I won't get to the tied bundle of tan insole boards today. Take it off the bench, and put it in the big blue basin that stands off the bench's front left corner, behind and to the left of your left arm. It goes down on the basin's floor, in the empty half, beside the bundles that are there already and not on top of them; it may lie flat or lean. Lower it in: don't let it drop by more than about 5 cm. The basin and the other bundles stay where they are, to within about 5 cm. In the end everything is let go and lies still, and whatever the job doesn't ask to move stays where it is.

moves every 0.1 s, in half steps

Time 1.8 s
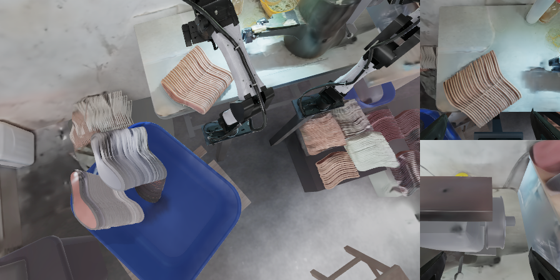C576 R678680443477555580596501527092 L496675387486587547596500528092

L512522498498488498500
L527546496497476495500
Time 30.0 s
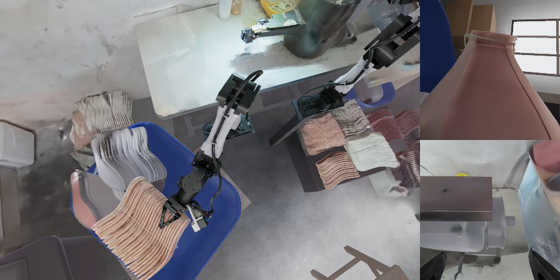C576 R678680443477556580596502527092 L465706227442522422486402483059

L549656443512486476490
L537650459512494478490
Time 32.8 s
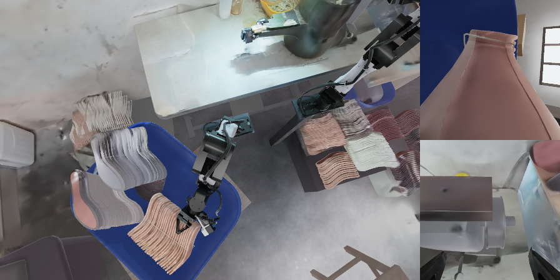C576 R678680443477556580596502527092 L473757219451541423471409471059

L489594490506502503490
L485570479
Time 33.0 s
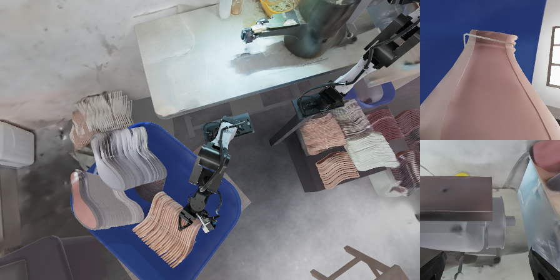C576 R678680443477556580596502527092 L473766219450542424471410468059

L483550477497502506490
L486558486
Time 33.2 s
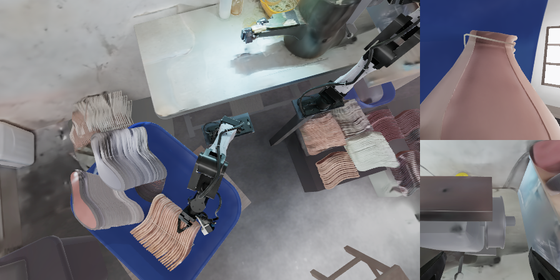C576 R678680443477556580596502527092 L471768217448538423474408471059

L494554497
L497552504505500493490
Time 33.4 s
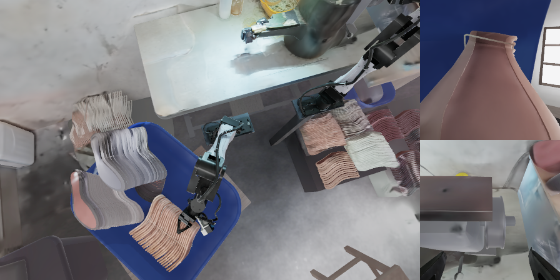C576 R678680443477556580596502527092 L471769216448536423476407472059

L499546506507500491490
L501542504507500491490
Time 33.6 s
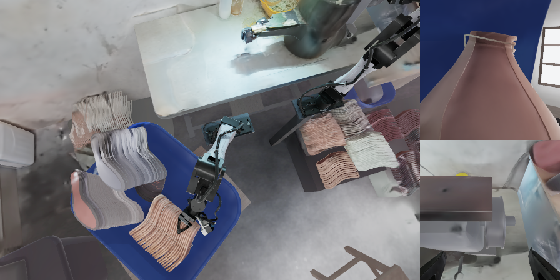C576 R678680443477556580596502527092 L471770216448536423477407473059

L501542504508500489490
L499542504508500489490
L499540504508500489490
L501542504508500489490
L501540504508500489490
L501542504508500489490
L499542504508500489490
L499542506508500489490
L501540504508500489490
L501540504508498489490
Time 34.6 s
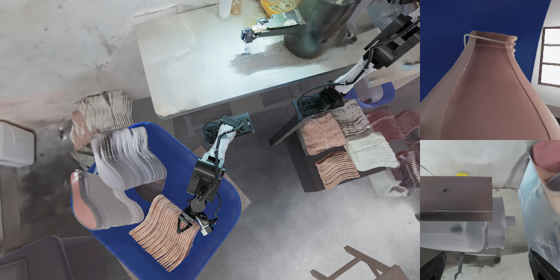C576 R678680443477556580596502527092 L471770216447536423477407473059

L501540504508500489490
L505538505508498489490
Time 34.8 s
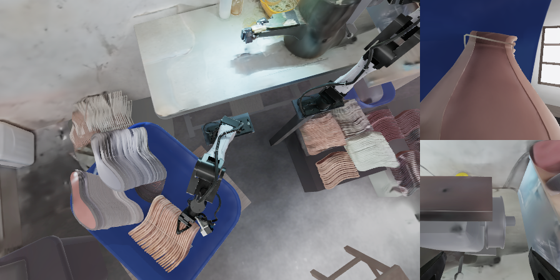C576 R678680443477556580596502527092 L470770215447535423477407473059

L507536509507498491490
L509536509507498491490
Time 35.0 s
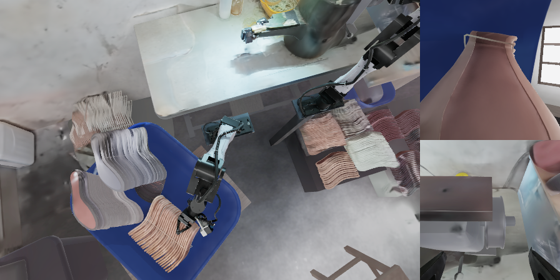C576 R678680443477556580596502527092 L470770215447535423477407473059

L509536509508498489490
L509536509510498489490
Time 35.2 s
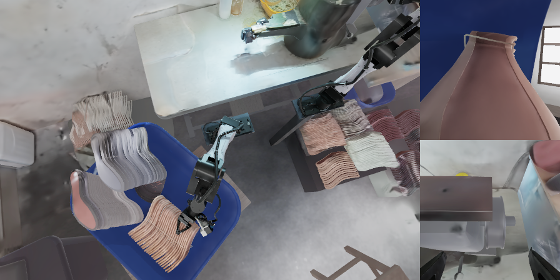C576 R678680443477556580596502527092 L470770215447535423477406473059

L509536509508498489490
L509536509508498489490
L508536511510498489490
L508536511510498489490
L508536511508498489490
L508534511507498491490
L512544514513494482534
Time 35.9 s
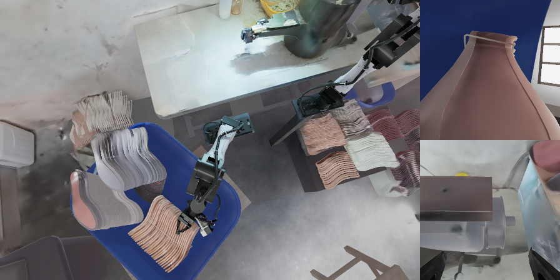C576 R678680443477556580596502527092 L470771215447536423476407473062

L513552518518490474534
L522558528523486467526
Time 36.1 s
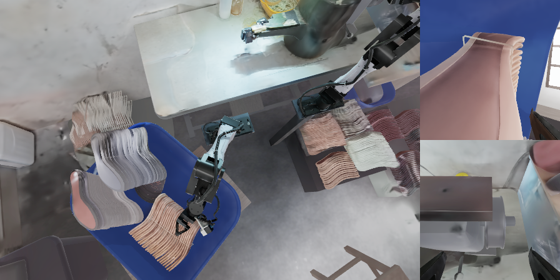C576 R678680443477556580596502527092 L471776216451544425472410466091

L527542537520486465500
L535528538517486466500
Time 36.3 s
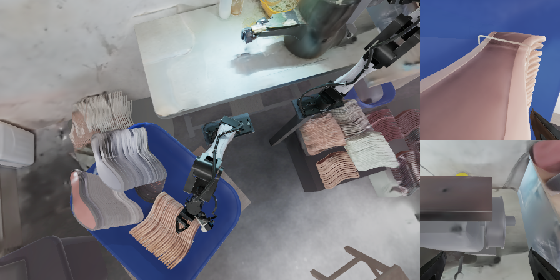C576 R678680443477556580596502527092 L472781219456553427466415459092

L539512536513486468500
L542510545513486468500
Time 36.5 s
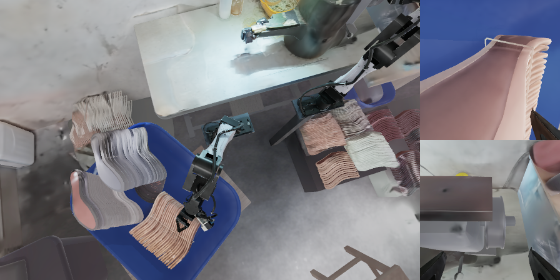C576 R678680443477556580596502527092 L473781220461558428463419455092

L542514553513486468500
L541508559513488470500
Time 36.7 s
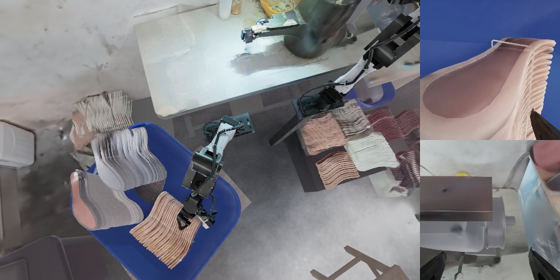C576 R678680443477556580596502527092 L475782223467562429460423451092

L539500563510492473500
L537476564510494477500
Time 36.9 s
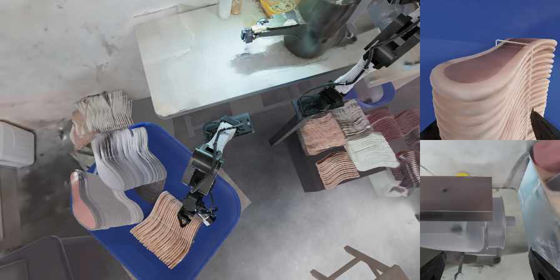C576 R678680443477556580596502527092 L477782226471565430457426449092

L534458566511496479500
L530422557509496483500
